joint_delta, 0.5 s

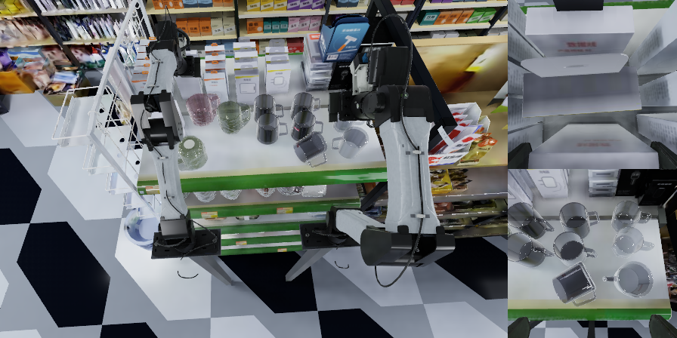R joints -5 61 79 -69 -4 -4, 259 -241 296, 64 1 -77, 1 -100 -1, 92. L joints 2 139 133 -49 3 4, 608 242 129, 58 -3 -82, -5 -100 0, 91. Camera -188 23 827, 47 -2 -88, -6 -100 -1

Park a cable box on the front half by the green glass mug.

R500500500500500500501 L500499474509499501501
